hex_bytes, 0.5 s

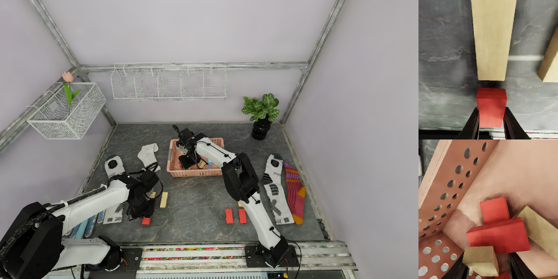R -123 753 441, -35 94 5, 75 25 62, 44. L -277 760 197, -2 99 -14, 100 2 0, 28. Camera 790, 0 77 64, 100 0 0

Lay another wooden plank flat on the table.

7FE7FF8047FD7F77F18A0805804805800800800FFF
